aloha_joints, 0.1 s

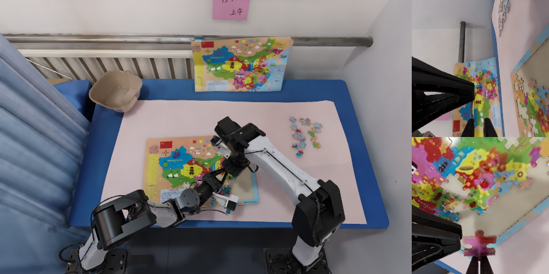R joints 34 109 92 -74 1 -11, 297 -143 116, 0 0 -100, 70 -72 0, 4. L joints -62 127 51 75 -16 91, 294 -107 100, 70 -71 -2, 0 3 -100, 11. Camera 24 -48 904, 45 1 -89, 0 -100 -2
[-1.081, 2.216, 0.890, 1.303, -0.286, 1.581, 0.12, 0.589, 1.899, 1.613, -1.292, 0.009, -0.188, 0.04]

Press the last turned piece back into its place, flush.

[-1.093, 2.126, 0.753, 1.333, -0.303, 1.574, 0.54, 0.589, 1.899, 1.613, -1.292, 0.009, -0.188, 0.00]
